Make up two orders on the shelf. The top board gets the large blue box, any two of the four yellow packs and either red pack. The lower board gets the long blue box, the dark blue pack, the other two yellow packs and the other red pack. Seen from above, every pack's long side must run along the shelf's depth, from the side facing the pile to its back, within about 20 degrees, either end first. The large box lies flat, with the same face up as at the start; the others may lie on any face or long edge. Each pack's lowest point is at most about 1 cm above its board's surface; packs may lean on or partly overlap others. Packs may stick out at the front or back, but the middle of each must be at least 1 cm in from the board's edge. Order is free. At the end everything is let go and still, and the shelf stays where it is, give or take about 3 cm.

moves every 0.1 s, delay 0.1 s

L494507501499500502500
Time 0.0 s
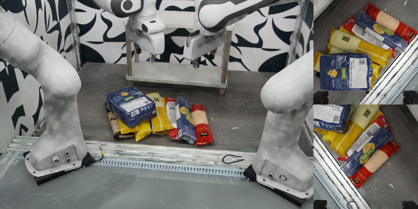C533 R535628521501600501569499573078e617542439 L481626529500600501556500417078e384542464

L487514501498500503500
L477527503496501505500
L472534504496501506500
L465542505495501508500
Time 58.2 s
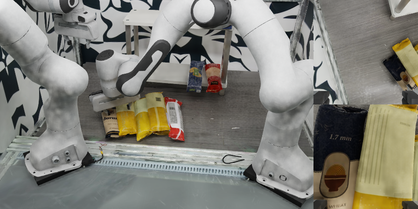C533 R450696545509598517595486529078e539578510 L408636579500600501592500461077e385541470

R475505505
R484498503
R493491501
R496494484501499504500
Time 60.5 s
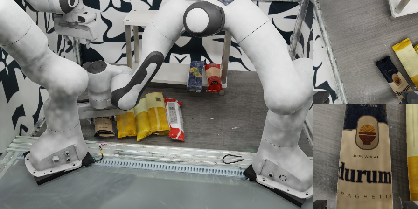C533 R436698529495597523598500521077e532580502 L408636579500600501592500461077e385541470

R499506500
R498506500
R498505501
R499505501
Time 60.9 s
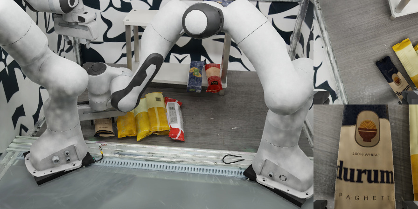C533 R436700529495597523598500521077e531581502 L408636579500600501592500461077e385541470

R498506500
R497506500501501500500
R497506500
R496506500
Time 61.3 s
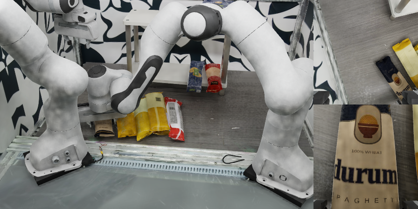C533 R436703529495597524598500520077e530583502 L408636579500600501592500461077e385541470

R496505501500501500500
R496504501
R498503500
hold
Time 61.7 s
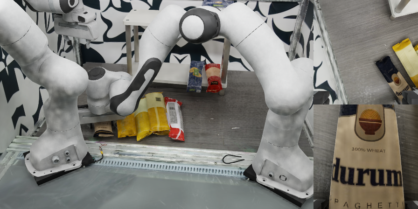C533 R435704529495597523598500520077e529585502 L408636579500600501592500461077e385541470

hold
hold
R499500500500501500460
R499500500500501500460
R499500500500500500460
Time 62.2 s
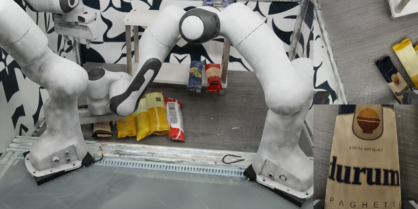C533 R435705529496597524598500519069e529585502 L408636579500600501592500461077e385541470

R500500500500500500460
R500500500500500500460
hold
R500492500
